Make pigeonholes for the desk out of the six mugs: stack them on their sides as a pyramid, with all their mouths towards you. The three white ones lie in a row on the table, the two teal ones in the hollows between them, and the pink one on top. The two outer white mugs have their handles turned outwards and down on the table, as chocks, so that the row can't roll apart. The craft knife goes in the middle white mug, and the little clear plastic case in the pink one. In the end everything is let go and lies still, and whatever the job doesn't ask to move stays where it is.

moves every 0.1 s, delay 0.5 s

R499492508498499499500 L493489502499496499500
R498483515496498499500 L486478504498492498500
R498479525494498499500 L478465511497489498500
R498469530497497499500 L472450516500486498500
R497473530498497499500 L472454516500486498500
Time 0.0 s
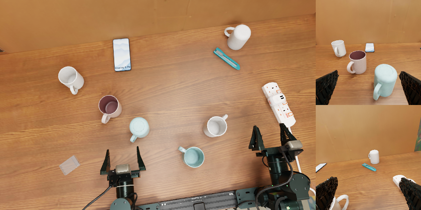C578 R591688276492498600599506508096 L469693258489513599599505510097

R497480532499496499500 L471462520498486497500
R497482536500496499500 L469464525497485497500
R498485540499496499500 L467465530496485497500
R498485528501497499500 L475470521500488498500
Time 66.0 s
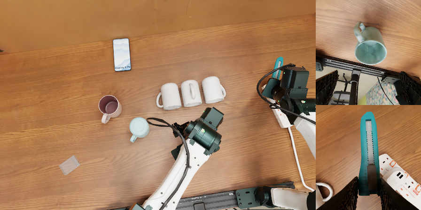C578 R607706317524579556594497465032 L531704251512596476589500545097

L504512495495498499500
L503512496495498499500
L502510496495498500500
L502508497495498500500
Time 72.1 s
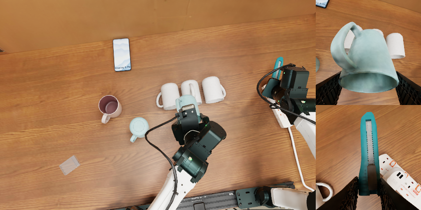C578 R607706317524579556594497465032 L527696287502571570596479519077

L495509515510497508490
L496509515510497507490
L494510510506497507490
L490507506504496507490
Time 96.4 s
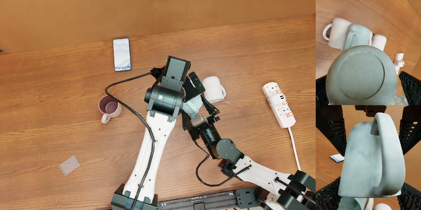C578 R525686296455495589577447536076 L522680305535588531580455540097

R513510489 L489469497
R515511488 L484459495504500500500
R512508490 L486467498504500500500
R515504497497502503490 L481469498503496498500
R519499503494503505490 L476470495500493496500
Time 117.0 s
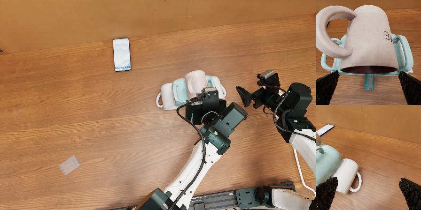C578 R581702319455546577585496552096 L538699301486568572599507513095

L468491489503486498500
L465490491504485497500
L458492490504483498500
L451495487503481499500
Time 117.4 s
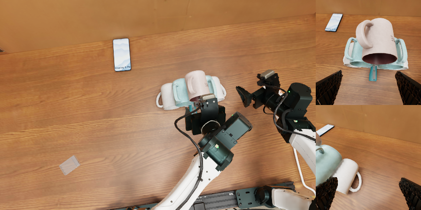C578 R581702319455546577585496552096 L531691293480567571597505522075

L450495487504479499500
L451497487505479498500
L453498488506479498500
L453499488505479499500
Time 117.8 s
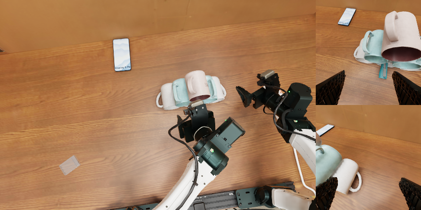C578 R581702319455546577585496552096 L523692289472568568594506533075

L452500488505478500500
L456501489505480500500
L456503489505480500500
L455505489504479501500
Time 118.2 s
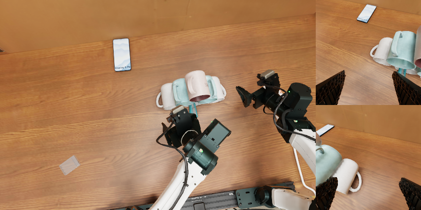C578 R581702319455546577585496552096 L507695283457568560585507552075

L459504490503481501500
L459504490503480501500
L457507489503479502500
L462507491502482502500
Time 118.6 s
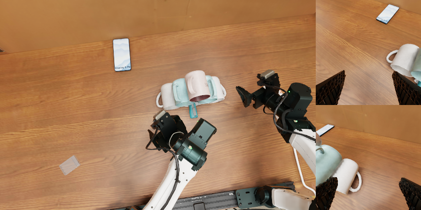C578 R581702319455546577585496552096 L494698280445567550573508568075

L461509490501481502500
L458511489501479503500
L463510490500482503500
L462509491501481502500
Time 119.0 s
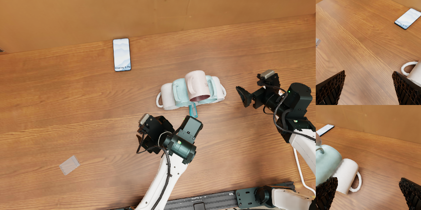C578 R581702319455546577585496552096 L483700277437566541560508580075

L459508491501479502500
L467506492501483502500
L467507492501482502500
L464506492502480502500
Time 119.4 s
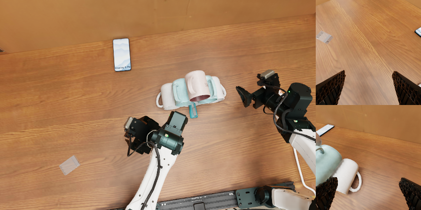C578 R581702319455546577585496552096 L469704274429565526540508591075

L468504494502483502500
L468503494503482502500
L465503493503481502500
L468502494503483502500
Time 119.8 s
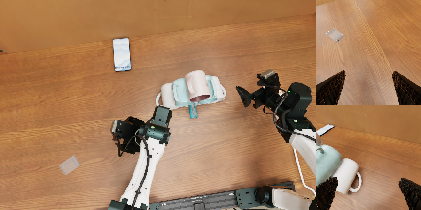C578 R581702319455546577585496552096 L458707271425565512523508597075

L467502492503482502500
L465502490503481503500
L469501492503483502500
L468502489503483503500
